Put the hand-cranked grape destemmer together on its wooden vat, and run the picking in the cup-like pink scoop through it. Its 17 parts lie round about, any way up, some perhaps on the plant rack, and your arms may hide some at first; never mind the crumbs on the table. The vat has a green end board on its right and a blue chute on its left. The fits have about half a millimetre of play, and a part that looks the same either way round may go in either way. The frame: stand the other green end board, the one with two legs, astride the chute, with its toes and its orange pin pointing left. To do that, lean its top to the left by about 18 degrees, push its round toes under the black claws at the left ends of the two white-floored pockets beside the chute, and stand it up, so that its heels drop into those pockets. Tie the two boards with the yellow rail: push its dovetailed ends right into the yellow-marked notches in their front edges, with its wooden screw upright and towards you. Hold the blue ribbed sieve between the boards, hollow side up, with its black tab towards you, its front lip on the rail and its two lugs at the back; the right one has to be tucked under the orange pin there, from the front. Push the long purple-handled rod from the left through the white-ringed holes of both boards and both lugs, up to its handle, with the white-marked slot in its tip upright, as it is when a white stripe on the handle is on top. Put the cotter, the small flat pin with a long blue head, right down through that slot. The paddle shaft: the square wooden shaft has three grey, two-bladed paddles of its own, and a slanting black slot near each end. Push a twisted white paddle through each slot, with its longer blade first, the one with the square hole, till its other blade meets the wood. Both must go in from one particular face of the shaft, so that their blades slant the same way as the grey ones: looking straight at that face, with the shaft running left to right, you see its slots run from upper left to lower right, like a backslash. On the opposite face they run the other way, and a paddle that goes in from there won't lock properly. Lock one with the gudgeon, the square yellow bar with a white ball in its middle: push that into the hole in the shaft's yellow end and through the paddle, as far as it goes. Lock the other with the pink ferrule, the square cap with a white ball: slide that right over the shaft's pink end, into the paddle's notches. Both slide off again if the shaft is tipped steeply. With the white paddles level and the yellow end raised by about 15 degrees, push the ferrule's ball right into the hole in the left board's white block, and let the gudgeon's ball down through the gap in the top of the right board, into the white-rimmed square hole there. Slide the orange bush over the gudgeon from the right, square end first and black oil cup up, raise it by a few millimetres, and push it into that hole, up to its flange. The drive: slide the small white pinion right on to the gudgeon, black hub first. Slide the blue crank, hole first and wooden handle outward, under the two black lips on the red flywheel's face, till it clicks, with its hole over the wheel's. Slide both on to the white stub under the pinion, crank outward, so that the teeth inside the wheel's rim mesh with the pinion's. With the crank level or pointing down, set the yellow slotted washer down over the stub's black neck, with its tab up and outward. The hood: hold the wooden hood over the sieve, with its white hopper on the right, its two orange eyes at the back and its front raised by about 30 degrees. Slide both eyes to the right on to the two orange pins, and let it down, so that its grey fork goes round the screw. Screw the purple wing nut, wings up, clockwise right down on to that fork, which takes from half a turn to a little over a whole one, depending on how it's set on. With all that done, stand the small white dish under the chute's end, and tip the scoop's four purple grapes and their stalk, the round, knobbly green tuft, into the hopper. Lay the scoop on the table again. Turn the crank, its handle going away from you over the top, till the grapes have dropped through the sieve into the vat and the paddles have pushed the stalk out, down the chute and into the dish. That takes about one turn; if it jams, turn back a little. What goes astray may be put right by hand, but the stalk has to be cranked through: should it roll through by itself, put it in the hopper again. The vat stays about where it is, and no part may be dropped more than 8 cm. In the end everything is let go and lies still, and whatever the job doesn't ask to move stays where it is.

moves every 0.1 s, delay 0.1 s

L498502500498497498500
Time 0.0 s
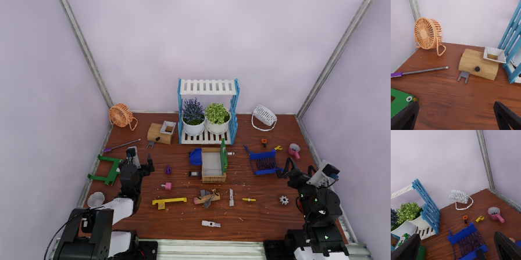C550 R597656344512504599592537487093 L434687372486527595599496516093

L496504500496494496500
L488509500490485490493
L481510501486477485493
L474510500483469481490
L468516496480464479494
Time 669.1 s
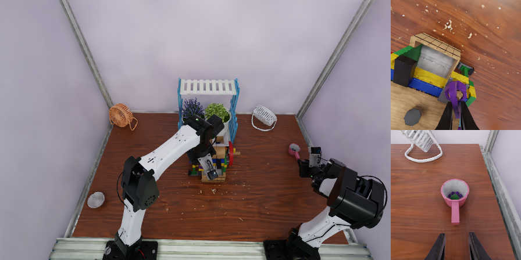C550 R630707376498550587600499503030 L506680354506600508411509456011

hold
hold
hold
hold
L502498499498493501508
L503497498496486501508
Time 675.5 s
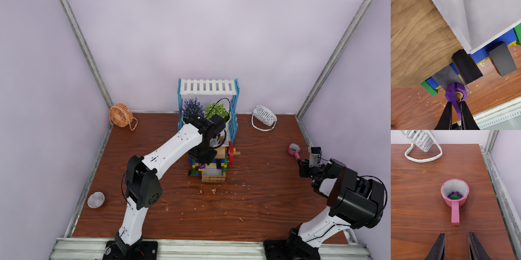C550 R630707376498550587600499503030 L507679357501600505582502443012

hold
L500500500500494500510
L501500500500486500510
L501500500500487499506
L502500500500490499500
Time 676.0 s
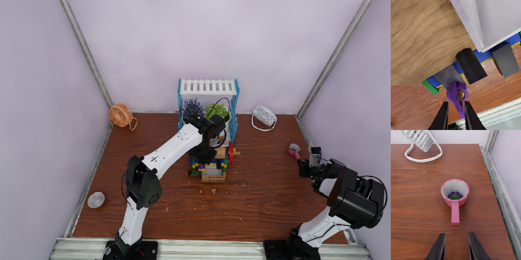C550 R630707376498550587600499503030 L506680357500600505585503448021

L503499500500494498500
L503499500500496498500
L503499500
L503499500
L503499500
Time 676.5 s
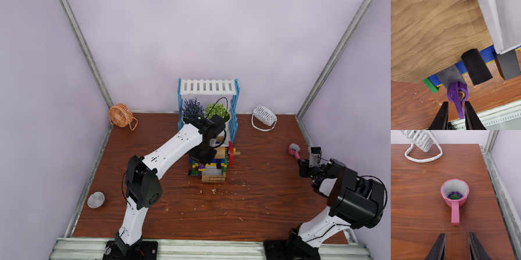C550 R630707376498550587600499503030 L506680357500600505588503453021

L502499500
L502499500
L502500500
L502500500
hold
L501496501501500499500
L500493502502500498500
L500485502503500496500
L501477503505500494500
L496471501507496492500
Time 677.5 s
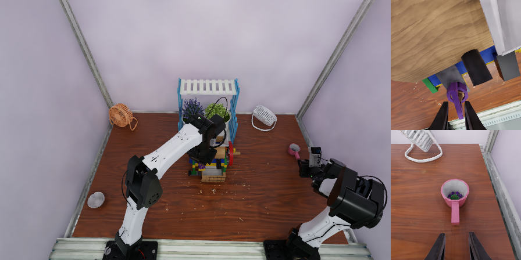C550 R630707376498550587600499503030 L506679357500600505589502454021

L490467499508492491500
L471478492507478491500
L455493488506465492500
L444507488505456492500
L445510493506451492500
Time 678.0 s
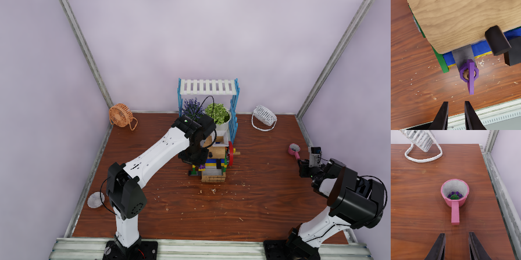C550 R630707376498550587600499503030 L499675353506599509595498468021

L447510497508449492500
L447510498509448492500
L445511497509448493500
L444511496508448494500
L443512495508448494500
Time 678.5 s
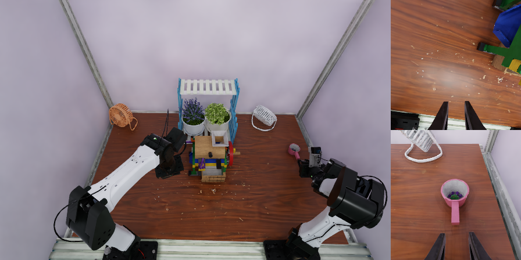C550 R630707376498550587600499503030 L473682345504599516593491535021

L442514494507449495500
L440515492507449496500
L440515491506449496500
L440515490506450496500
L439516489505450497500
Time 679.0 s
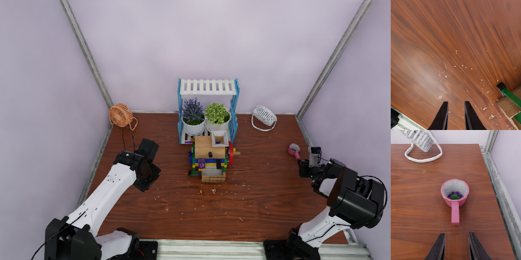C550 R630707376498550587600499503030 L451688340499598520557484581021

L440516488505451497500
L440517487505452497500
L440517486505452497500
L441517486504453497500
L442517486504454496500
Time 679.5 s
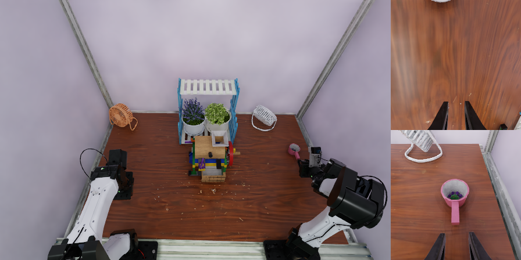C550 R630707376498550587600499503030 L424697331489598519486479597021

L443518486504455496500
L446519486504456496500
L448519486504458496500
L460515490504467497500
L470511493503475498500
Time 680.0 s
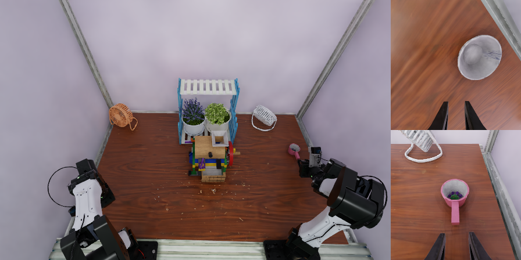C550 R630707376498550587600499503030 L402703324484598513432479570021

L485506497503486499500
L494503499502493500500
L497501499501497500500
L499501498
L500502497
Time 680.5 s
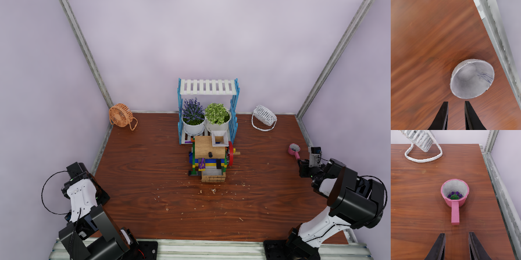C550 R630707376498550587600499503030 L397705323483598513421478558021

L500501497
L500501497
L500501497
L500501498
L501501498
L501501499
hold
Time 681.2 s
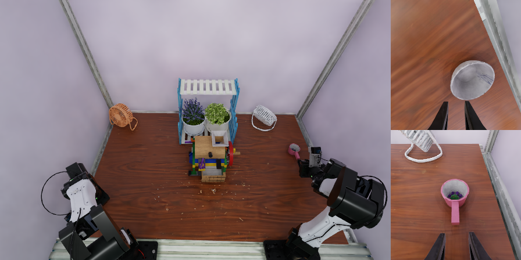C550 R630707376498550587600499503030 L397706323483598513421479557021

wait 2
L499505498499499500500
L498511496498498500500
L497515496498498500500
L495515497
L494512499
L494507501499499502500
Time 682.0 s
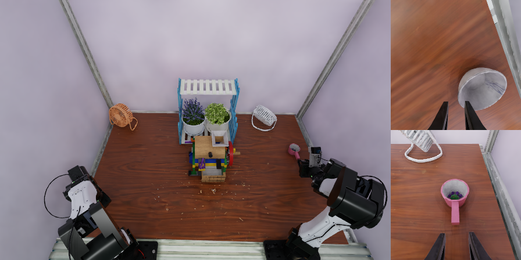C550 R630707376498550587600499503030 L397710321485598511420481557021

L494507502
L494508502
L495508501
L495507500
L495505501
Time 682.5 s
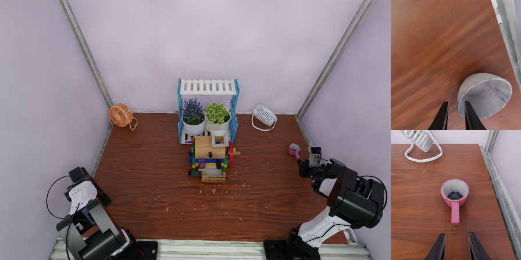C550 R630707376498550587600499503030 L397713321485598511419481556021

L495504500
L496503499
L497502499
L497501499
L497502498
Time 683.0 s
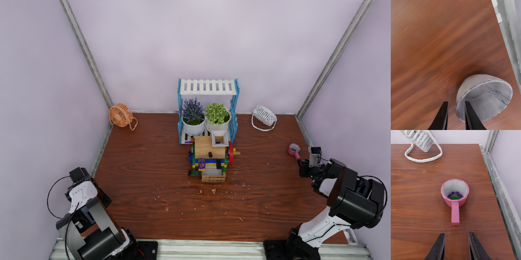C550 R630707376498550587600499503030 L396714322484598511420481556021

L497501499
L498501499
hold
hold
hold
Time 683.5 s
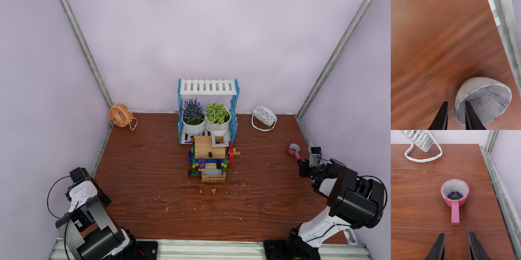C550 R630707376498550587600499503030 L395714322483598510420480556021

hold
L500500500500500500479
L501500500500500499479
L500500500500500499494
hold
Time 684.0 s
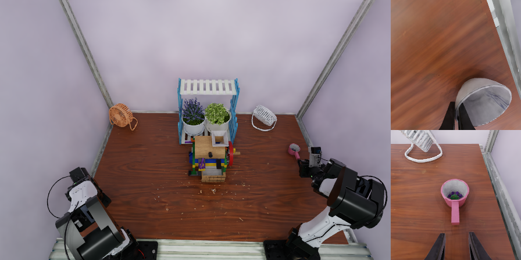C550 R630707376498550587600499503030 L395714322483598510420480556005

hold
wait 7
L501492501
L502485500
L510476507500508500496
L517469515502516501496
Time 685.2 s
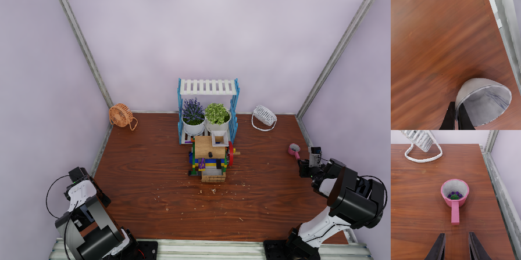C550 R630707376498550587600498503030 L396714321485598509419482556005

L532471527503529502496
L544477533503539502496
L552484535502544501496
L552486536502546501496
L551484538503546501496
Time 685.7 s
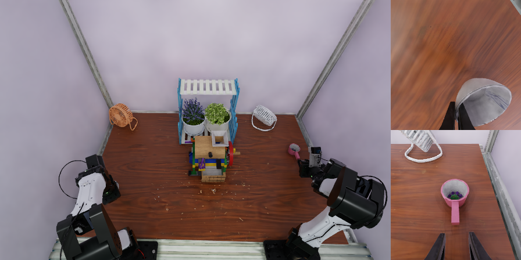C550 R630707376498550587600499503030 L408707330490599513444483581005

L550485540504547501496
L551489540503547501496
L551492539503548500496
L552495540504549500496
L552497540505549500496
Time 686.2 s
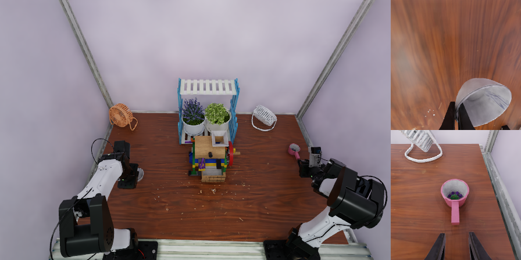C550 R630707376498550587600499503030 L429704345500599515502485599005

L554500542506549500496
L554502544506550499496
L555503545507550499496
L555504544507551498496
L554503541507550498496
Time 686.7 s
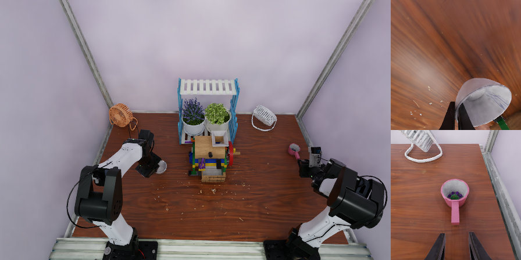C550 R630707376498550587600499503030 L451709362511599509564486575005

L553503539506549498496
L542501529505539498496
L532499520504531498496
L518496509503519498496
L511494505503511498496
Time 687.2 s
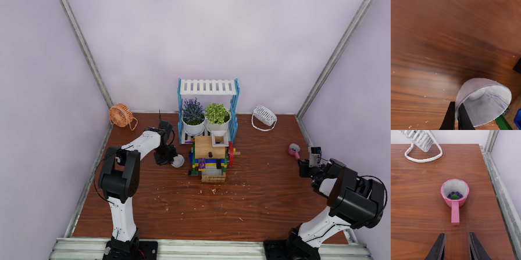C550 R630707376498550587600498503030 L468712375517598505592482534005

L507494503503506498496
L507495503502503499496
L506494504503502498496
L506494504503502498496
L505495505503501498496
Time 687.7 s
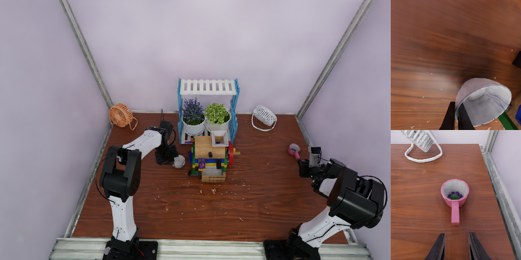C550 R630707376498550587600498503030 L469712375517598504594482529005

L504495505
L503495505
L503495504
L502496503
L501497502
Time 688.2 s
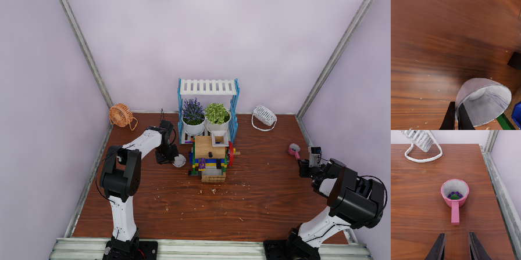C550 R630707376498550587600498503030 L470712376519598505594481528005

L501497501
L500498500
L500498500
L500498500
L500498500
L500498500
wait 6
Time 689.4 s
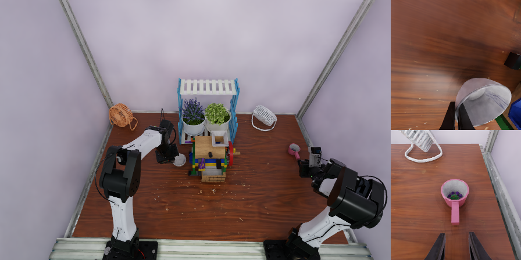C550 R630707376498550587600498503030 L470711376519598506594480528005

hold
L500502499
L501503499
L504506499
L505510498
L508511498499500500496
L509513497
L510514496
L509514496497499500496
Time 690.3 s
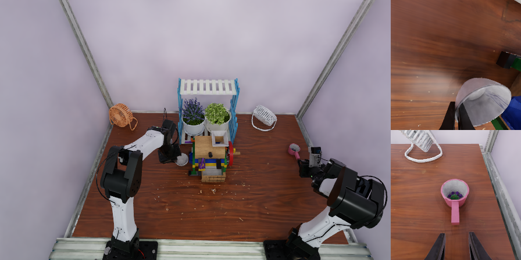C550 R630707376498550587600498503030 L474711377520598508594478525005

L507514496497499500496
L509514496497499500496
L512514496497499500496
L514514497497500500496
L515513497497501499496
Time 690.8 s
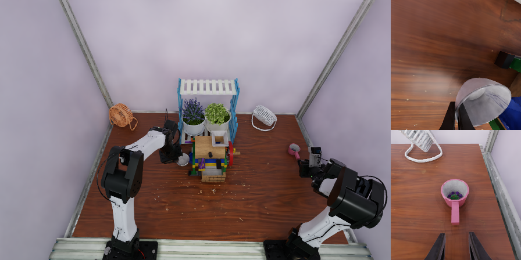C550 R630707376498550587600498503030 L474711377519598509594480527005

L516513497497501499496
L516514497497502498496
L516514497497502497496
L516514497497502497496
L516514497497502497496
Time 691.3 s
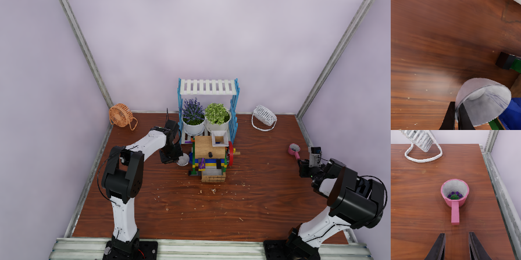C550 R630707376498550587600498503030 L474710377517598509594482528005

L516514497497502497496
L516514497497502497496
L516514497497502497496
L516514497497502497496
L514514498497502497496
L511514498497502497496
L507514498497502497496
L503514498497502497496
L502514498497502497496
L500514498497502497496
L497514497497502497496
L495514497496501498496
L496514496496501498496
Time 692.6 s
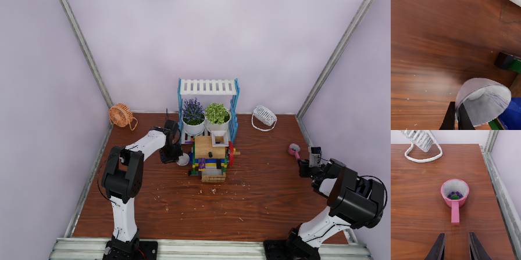C550 R630707376498550587600498503030 L475710377518598509594480527005

L494514495496501499496
L493514495496501500496
L493515495496501500496
L493515494496500501496
L494515494496500501496
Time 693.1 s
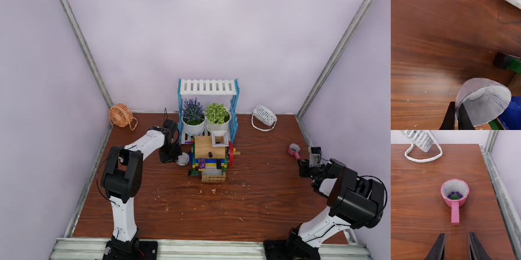C550 R630707376498550587600498503030 L474710377520597509594478527005

L495515494496500501496
L495515494496500501496
L495515494496500501496
L495513495497500501496
L497511497
L498508498
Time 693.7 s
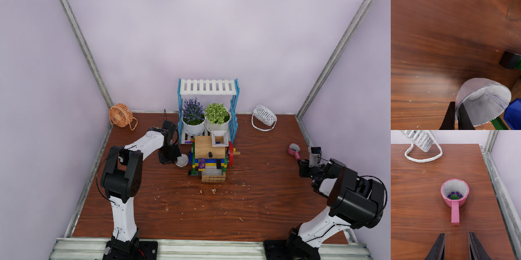C550 R630707376498550587600498503030 L473712376520598507594478527005

L499505499
L500503499
L500501500
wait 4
L503500499
L506500498
L507500498
L508500498
L510500499
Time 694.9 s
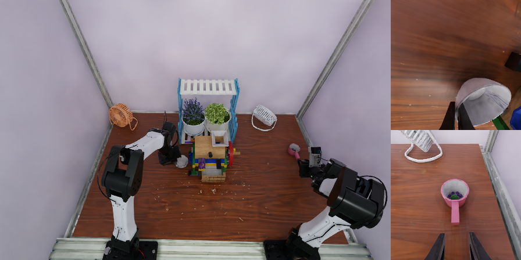C550 R630707376498550587600498503030 L473714376520598506594479527005

L509500499
L510499500
L500500500500500500496
L500500500
hold
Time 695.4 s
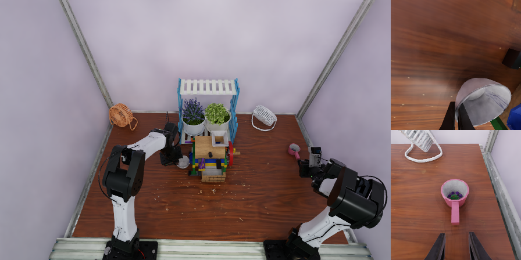C550 R630707376498550587600498503030 L475714375520598506594479527005

hold
L503499500
L504498501500499500496
L506498502
L507497502
L509497503
L512497503
L512499502
L509500502
L500500500500500500496
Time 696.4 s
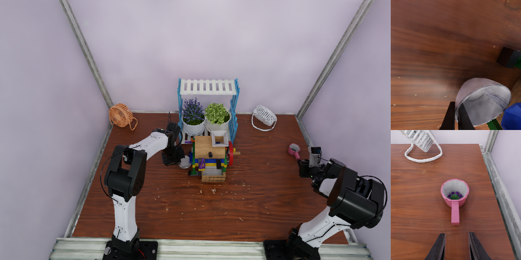C550 R630707376498550587600498503030 L478714375521598505594479527005

L500500500
hold
L502500499
L501500499500500500514
L501500499500500500511
L501500500500500500508
hold
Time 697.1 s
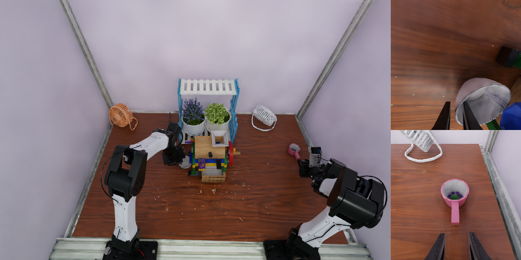C550 R630707376498550587600498503030 L478714375521598506594478527016

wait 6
R499501502 L497494500
R497502504 L495489500
R497504508 L491471499
R498506512 L489453498
R499507516 L495443490511500499500
R501505520501500499500 L502439480520500498500
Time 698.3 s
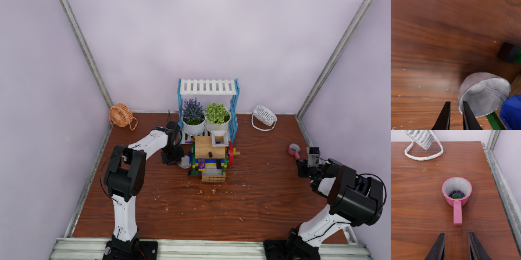C550 R629709377497551586600499504030 L477710374520598504594480527016

R502502520 L512452464532499498500
R502501519 L521466461541497498500
R502501516 L526478464548495498500
R502501514 L527476476553491496500
R502501513 L527470485557489493500
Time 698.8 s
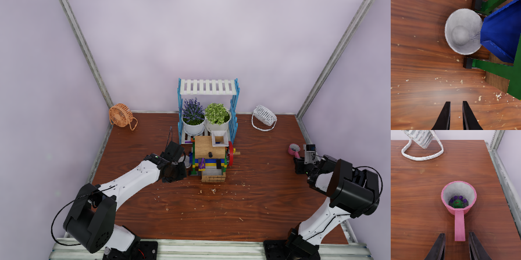C550 R629711382497551586600499504030 L483700351522591535595472512016

R502501513 L526464488558486490500
R502501511 L523460487557485488500
R502500509 L520457486556483486500
R502499507 L511457494546483485500
R501498506 L504459500537483484500
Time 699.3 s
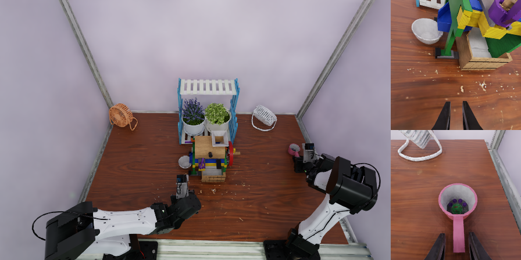C550 R629713385497551586600499504030 L496699335527555579595471487016

R501498506 L497462509525484485500
R501498506 L495467509516487488500
R501499505 L494474508510491491500
R501499504 L495481505507493494500
R500499502 L496485504505495495500
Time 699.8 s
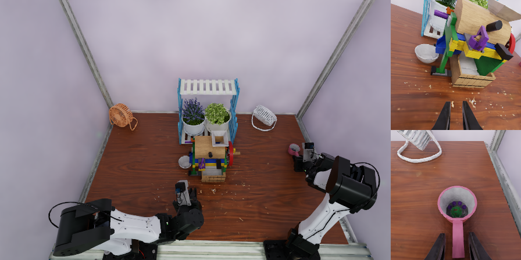C550 R629712386498550586600498504030 L496692335522532592593465490016

L496487503504496496500
L497490502503497497500
L498493501502498498500
L500496500
hold
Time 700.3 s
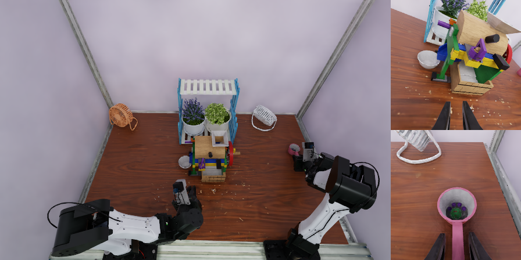C550 R629712386498550587600498503030 L495688336519528594592462493016

hold
hold
R500500500500500500470
R500500500500500500470
R500500500500500500489
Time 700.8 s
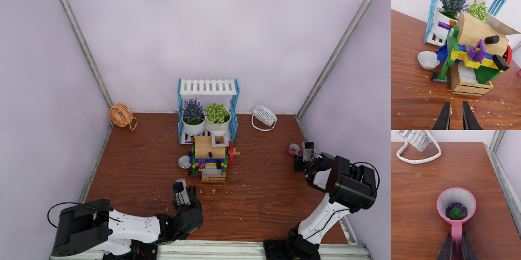C550 R629712386498550587600498503011 L495688336519528594592462493016

R500500500500500500489
R500500500500500500489
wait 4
R500495500
R500490500
R497477499
R494464497
R477451492501498500490
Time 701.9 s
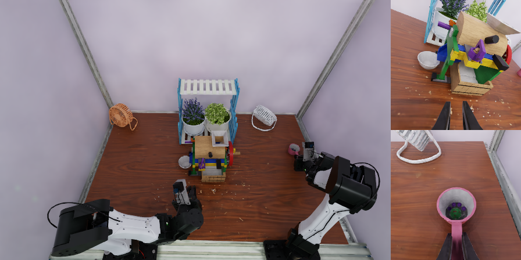C550 R629712386498551586600499503012 L495688336519528594592462493016

R463446487
R449451480499497501490
R443461472496498503490
R444470468494499504490
R447473467493501504490
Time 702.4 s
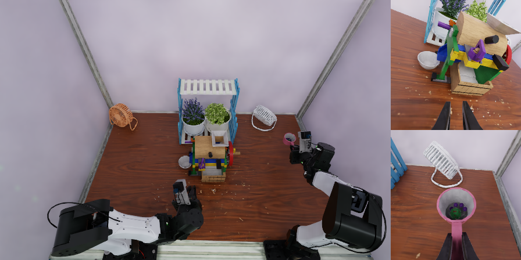C550 R611685383493544589599495510012 L495688336519528594592462493016

R449473467493502503490
R451473467492502503490
R453471470493503502490
R455466473494504502490
R456467476495504501490
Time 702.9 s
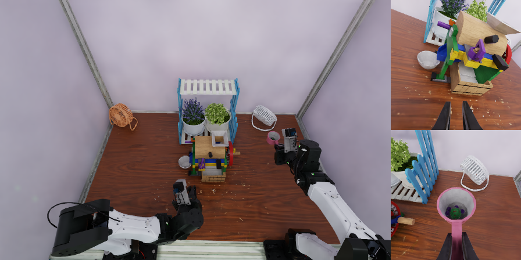C550 R588672374486546588599498517012 L495688336519528594592462493016

R457470478495505501490
R458477481496506500490
R457480484497506500490
R457486489497507499490
R457489494498507499490
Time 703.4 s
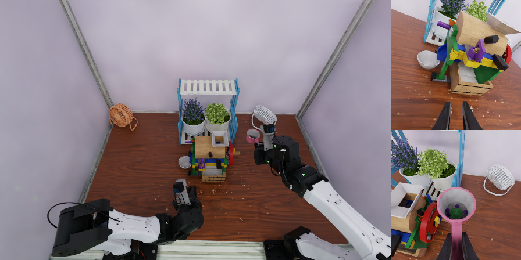C550 R559658366479549585597500524012 L495688336519528594592462493016

R455489497499507499490
R455488498501507500490
R457489500501507501490
R461491501502506501490
R470497502502507500490
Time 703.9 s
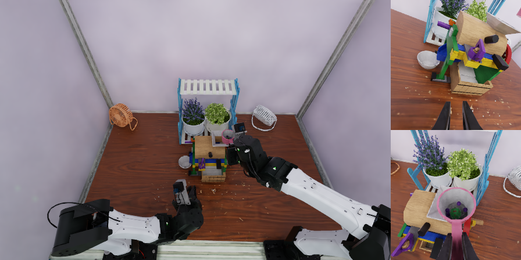C550 R536656364478551583597499526012 L495688336519528594592462493016

R476502502502507500490
R481504502502506500490
R481503503502506501490
R486499504503505501490
R490495504504505502490
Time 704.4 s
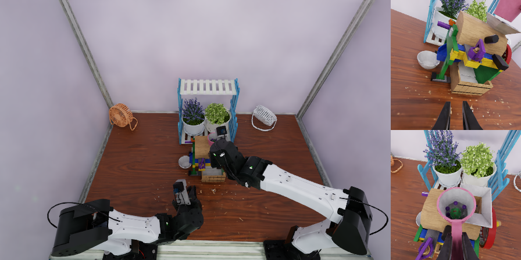C550 R520660364480553582597498524012 L495688336519528594592462493016

R498491504504504502490
R502490504504504502490
R504490504503504502490
R504491503503503501490
R503491503503503501490
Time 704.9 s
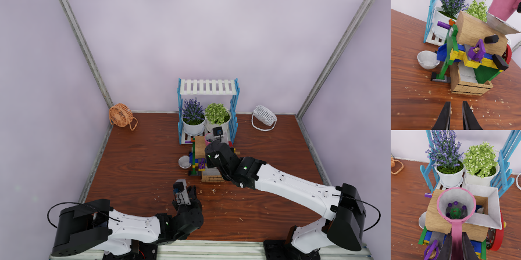C550 R518661364481552583597499523012 L495688336519528594592462493016

R503491503503503501490
R503492503503502501490
R502494502
R502497501
R502498500
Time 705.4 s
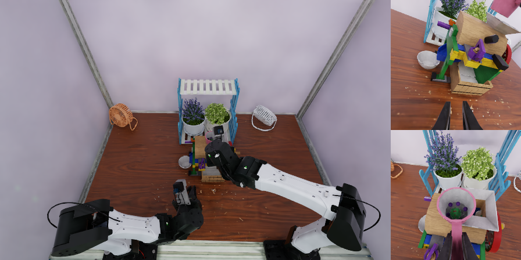C550 R519659365482550585598499521012 L495688336519528594592462493016

R502499500
R501499499
hold
hold
hold
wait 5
